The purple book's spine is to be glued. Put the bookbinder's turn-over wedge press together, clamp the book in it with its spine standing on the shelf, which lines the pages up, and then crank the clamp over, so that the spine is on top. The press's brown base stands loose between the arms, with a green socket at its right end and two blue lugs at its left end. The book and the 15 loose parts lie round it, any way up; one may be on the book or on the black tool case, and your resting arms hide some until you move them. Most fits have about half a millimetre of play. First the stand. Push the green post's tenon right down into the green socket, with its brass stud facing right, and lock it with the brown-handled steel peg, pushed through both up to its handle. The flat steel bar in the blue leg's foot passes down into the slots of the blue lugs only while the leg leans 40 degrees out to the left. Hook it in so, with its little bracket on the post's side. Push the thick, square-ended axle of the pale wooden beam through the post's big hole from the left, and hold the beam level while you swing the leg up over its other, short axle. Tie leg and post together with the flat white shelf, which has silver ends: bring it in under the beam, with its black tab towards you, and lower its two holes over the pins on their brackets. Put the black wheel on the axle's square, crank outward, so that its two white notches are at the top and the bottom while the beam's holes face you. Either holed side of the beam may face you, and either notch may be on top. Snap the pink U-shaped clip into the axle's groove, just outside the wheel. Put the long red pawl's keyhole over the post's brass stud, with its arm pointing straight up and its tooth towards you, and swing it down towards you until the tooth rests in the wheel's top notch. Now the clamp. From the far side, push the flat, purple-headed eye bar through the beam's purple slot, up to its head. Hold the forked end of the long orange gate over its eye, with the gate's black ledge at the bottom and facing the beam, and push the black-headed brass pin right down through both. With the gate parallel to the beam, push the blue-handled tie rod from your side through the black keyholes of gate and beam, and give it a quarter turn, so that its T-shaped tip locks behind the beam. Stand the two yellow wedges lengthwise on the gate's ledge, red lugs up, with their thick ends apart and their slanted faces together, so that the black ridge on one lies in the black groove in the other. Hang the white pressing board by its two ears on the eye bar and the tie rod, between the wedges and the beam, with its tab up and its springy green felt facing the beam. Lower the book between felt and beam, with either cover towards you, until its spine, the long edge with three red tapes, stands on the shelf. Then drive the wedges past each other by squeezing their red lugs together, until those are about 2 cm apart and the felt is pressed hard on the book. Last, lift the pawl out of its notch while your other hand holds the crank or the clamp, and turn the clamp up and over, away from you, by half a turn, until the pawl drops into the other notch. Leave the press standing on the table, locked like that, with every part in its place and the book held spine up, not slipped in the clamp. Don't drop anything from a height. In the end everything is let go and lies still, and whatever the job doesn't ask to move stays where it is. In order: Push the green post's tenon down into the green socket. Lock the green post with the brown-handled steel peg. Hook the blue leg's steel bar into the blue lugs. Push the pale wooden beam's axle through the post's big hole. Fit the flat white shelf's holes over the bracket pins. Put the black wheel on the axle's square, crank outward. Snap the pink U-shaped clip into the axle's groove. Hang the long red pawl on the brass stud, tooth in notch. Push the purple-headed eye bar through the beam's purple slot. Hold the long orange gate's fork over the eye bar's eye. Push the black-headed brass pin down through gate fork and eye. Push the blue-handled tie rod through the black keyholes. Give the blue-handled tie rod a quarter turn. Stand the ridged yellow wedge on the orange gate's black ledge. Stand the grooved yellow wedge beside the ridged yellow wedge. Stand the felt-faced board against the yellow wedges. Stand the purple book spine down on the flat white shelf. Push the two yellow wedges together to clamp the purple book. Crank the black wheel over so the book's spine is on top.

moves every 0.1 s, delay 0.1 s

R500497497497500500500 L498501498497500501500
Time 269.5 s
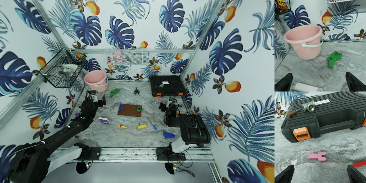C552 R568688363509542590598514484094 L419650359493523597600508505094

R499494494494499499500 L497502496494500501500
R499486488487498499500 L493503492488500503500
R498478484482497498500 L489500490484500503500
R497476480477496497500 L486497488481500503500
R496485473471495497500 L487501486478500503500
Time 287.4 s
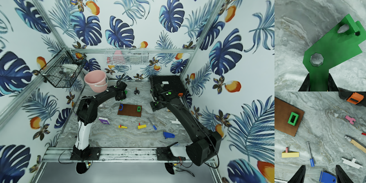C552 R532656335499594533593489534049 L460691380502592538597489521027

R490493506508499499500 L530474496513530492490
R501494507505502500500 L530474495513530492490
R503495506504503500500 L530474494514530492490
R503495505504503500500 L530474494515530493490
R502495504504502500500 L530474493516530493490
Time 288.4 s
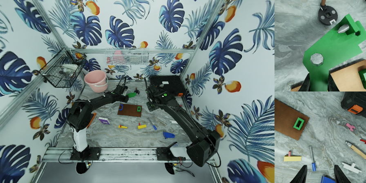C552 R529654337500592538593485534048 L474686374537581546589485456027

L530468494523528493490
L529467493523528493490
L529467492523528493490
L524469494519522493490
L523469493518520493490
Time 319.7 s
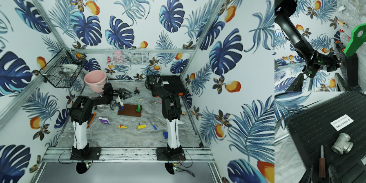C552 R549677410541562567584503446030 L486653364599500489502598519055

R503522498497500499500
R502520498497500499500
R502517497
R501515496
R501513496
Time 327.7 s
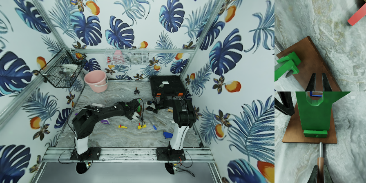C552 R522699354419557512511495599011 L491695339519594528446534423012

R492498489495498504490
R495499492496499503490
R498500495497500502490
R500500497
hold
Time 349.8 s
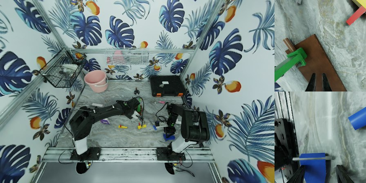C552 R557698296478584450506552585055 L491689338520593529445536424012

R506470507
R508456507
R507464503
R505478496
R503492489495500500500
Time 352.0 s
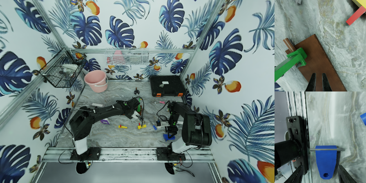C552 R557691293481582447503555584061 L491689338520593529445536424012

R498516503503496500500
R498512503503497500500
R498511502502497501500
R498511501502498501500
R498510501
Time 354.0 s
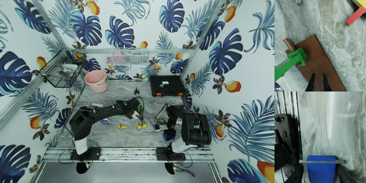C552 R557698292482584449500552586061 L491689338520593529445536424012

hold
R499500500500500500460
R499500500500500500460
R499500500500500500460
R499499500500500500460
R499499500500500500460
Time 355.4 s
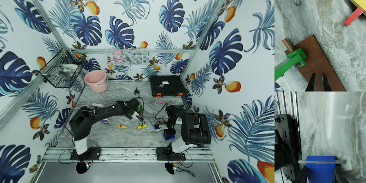C552 R556697294482585450499551586044 L490689336519593530444535425012

R485468515500511499490 L488459485523503508504
R475472514499517498490 L485456487525502509500
R466477512499523498490 L482458489526501510506
R461481515499528497490 L480461490526500511500
R459482518499531498490 L478462490526500512506
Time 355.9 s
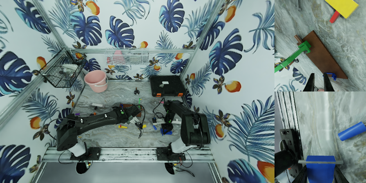C552 R547689301476586455513549586044 L488675327515584552435548441018

R459482521499532498490 L478460490526500512500
R458483524499533500490 L478459491527500511505
R457484527499533500490 L477458491527499511500
R468487522500526501490 L481469496521498509500
R467487524500525502490 L485479502514497506500
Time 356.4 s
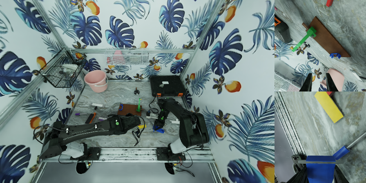C552 R533685307465585461541551576044 L484662320511568573426554460025

R465487526498526503490 L489488506509496504500
R470488524500521503490 L490493506506496503500
R467488527498522505490 L492493505505497502500
R464489527496523505490 L494494505504497501500
R469490524497519505490 L495495503503498501500
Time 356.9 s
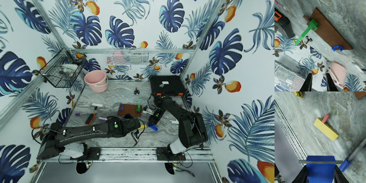C552 R522682312455583467557555561044 L482660321507564577425554462025

R465488527496520506490 L497496502
R462487529494521507490 L498497501
R467489527495518507490 L499498501
R464487528494518508490
R462485528492519508490
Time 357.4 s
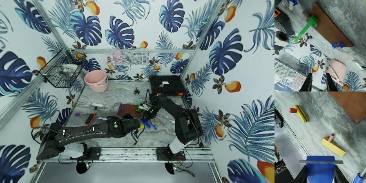C552 R511679318445578469565563543044 L481659321506562578425554462025

R466486527494516508490
R463485528493516509490
R461484528490517509490
R466486526492514508490
R466485526492513509490
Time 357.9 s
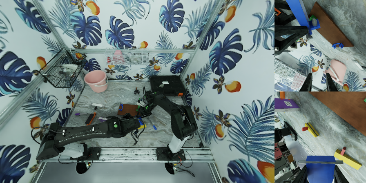C552 R499676325436570469567571522044 L481659321506562578425554462025

R469485524492512508490
R469485524492511508490
R475487520495508508490
R479488518496507507490
R481488517497506507490
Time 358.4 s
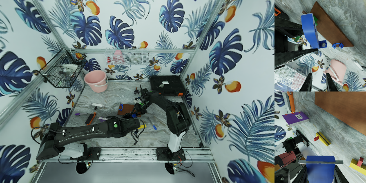C552 R491674329430564468566575505044 L481659321506562578425554462025

R481488517498506507490
R482489516499505507490
R484489516499504506490
R484489517500504506490
R484489516500504506490
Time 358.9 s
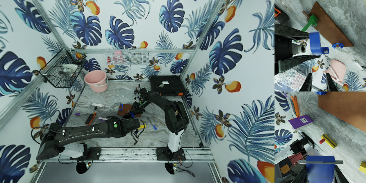C552 R487673331427560468564577496044 L481659321506562578425554462025

R486490514500504506490
R488491513502503506490
R490491513503502505490
R491492512504501505490
R492492512504501505490
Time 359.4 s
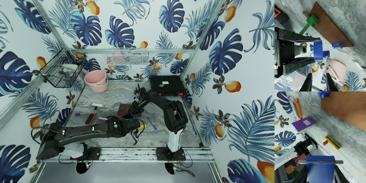C552 R485673331425558468563577491044 L481659321506563578425554462025

R493492511505500505490
R493493511505500505490
R494493510505500504490
R496496507503500503490
R498498504
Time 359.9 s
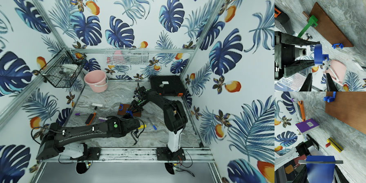C552 R484671334423556470560580494044 L481659321506563578425555462025

hold
hold
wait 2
L500504505
L500507509500499500500
L500508510
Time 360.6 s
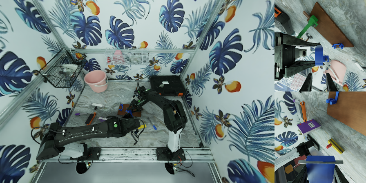C552 R483671334423556470560580494044 L481659323506562578426555461025

L501510509
L503511507
L503513507
L503512505
L503513505
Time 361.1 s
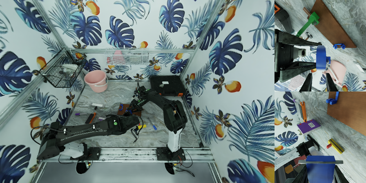C552 R483671334423556470560580494044 L481660326506562578428557461025

L503513506499501503500
L503513506
L502513504499501503500
L502512502499501503500
L502510501
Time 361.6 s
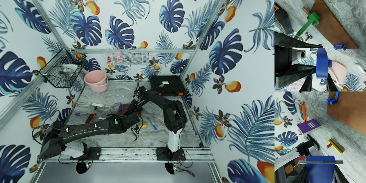C552 R483671334423556470560580494044 L481662328506562578427557461025

L502509501
L501509501
L501509501
L501508500
L500505500
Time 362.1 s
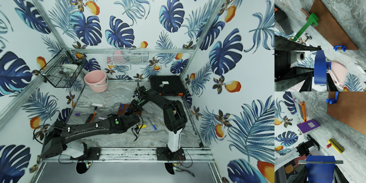C552 R483671334423556470560580494044 L481664328505563578426555461025

L500502500
hold
hold
L500500500500500500475
L500500500500500500475
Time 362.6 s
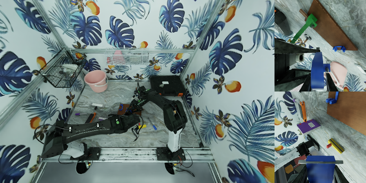C552 R483671334423556470560580494044 L482664328505563578426555461013

L500500500500500500488
L500500500500500500488
L500500500500500500488
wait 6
R500500500500500500505
hold
hold
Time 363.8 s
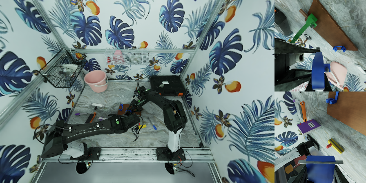C552 R483671334423556470560580494044 L482664328505563578426555461013

hold
hold
R500500500500500500514
R500500500500500500514
R500500500500500500510
hold
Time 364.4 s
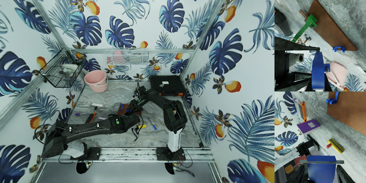C552 R483671334423556470560580494057 L482665328505563577426554461013

hold
hold
R502500500500500500515
R503499501500501500515
R507496503500501500508
R511493505
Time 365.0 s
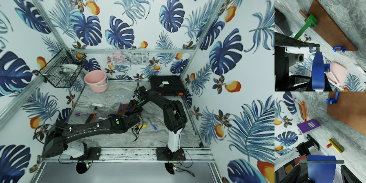C552 R484671334423556470560580494072 L482665328505563577426554461013

R518487508
R523483509
R518488504
R511496498
R504503494497498499500
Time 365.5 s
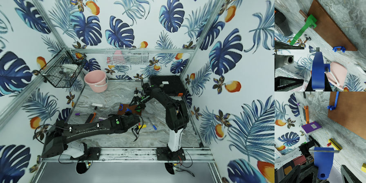C552 R490665339421556473559581495072 L482665328505563577426554461013

R501504494497498499500
R500503496
R500503497
R499502498
hold
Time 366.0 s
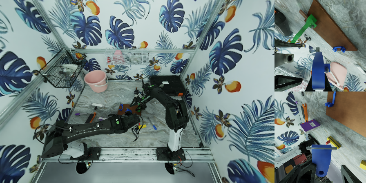C552 R491666338422556471560580494072 L482665328505563577426554461013

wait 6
L498499500499498497490
L496500500498496495490
L492500500495491489490
L488501499492488484490
L486501498490485480490
L486500496488485477490
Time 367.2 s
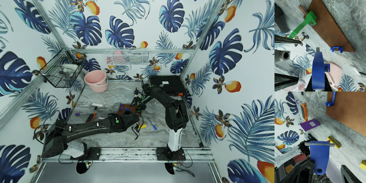C552 R490666337422556470560580494072 L478665329503565576436559452013

L487500494488484476490
L487502493487484476490
L488503493487484476490
L488504493487485476490
L489504493487485475490
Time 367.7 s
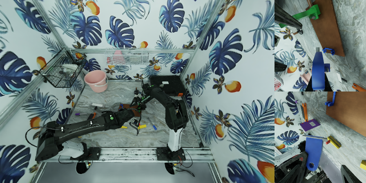C552 R490666337422556470560580494072 L472665330506572569464566434013

L490503493487485475490
L491502493487485475490
L492501494487485475490
L493502495487485475490
L495502496487485475490
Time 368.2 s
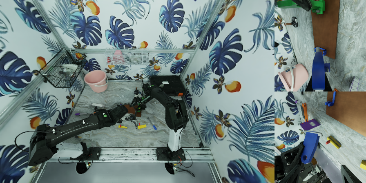C552 R490666337422556470560580494072 L466665330511578562496563422013

L497503498487484475490
L498503499487484474490
L500504502488484474490
L502503504488485474490
L504502506489485474490
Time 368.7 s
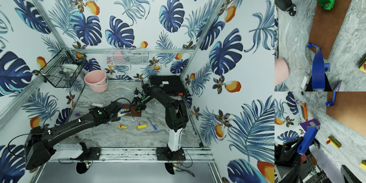C552 R490666337422556470560580494072 L460669332515582555529549418013

L506501507489485473490
L506502507489485473490
L507502507489485473490
L507501508489485474490
L508502508489485474490
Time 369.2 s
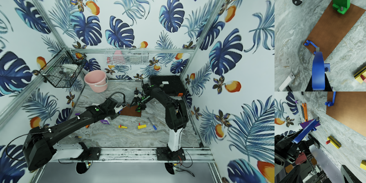C552 R490666337422556470560580494072 L457671337524583550557529424013

L507502509489486474490
L507505509488486474490
L507506509487486474490
L508506509487486474490
L508505510488487474490
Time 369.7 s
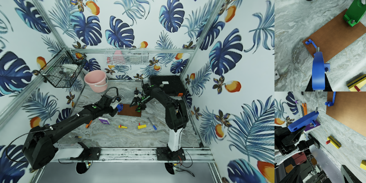C552 R490666337422556470560580494072 L455673341533582546578504438013

L508504510488487474490
L508503510488487474490
L508502511489487474490
L508502511489487474490
L507502511489487474490
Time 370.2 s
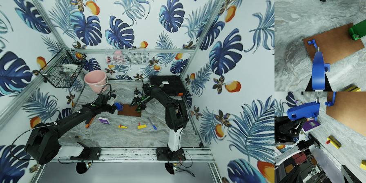C552 R490666337422556470560580494072 L452677346542579544588477458013

L507502511488488473490
L507501511488488473490
L507501512489488473490
L507500512489489473490
L508501510491491476490
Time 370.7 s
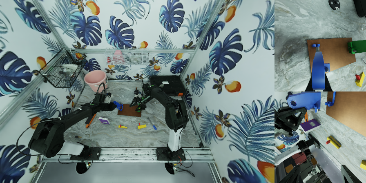C552 R490666337422556470560580494072 L450680351552574544585451483013

L509502507493494480490
L510501504496497484490
L511501502498500488490
L510501501500502490490
L510502500500503492490
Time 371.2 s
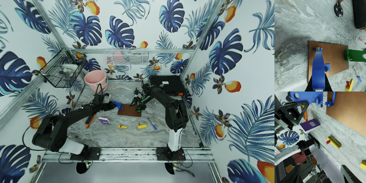C552 R490666337422556470560580494072 L450683354557569545579439494013

L509504499500504493490
L508503499500504494490
L508501499501504494490
L508498498501504494490
L508498497501504495490
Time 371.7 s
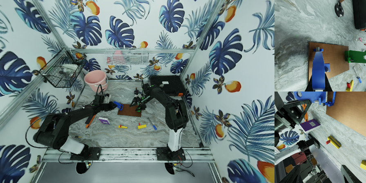C552 R490666337422556470560580494072 L450685354558568545578438494013

L508498497500504495490
L507498497500503495490
L507498497500503495490
L505498498500502497490
L503498500
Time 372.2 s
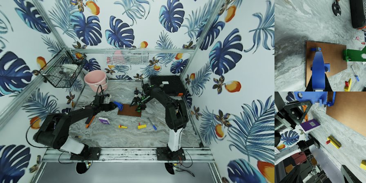C552 R490666337422556470560580494072 L451685353561566543576435493013

hold
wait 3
L500498502
L500497503500500499490
L500498503
L500497503
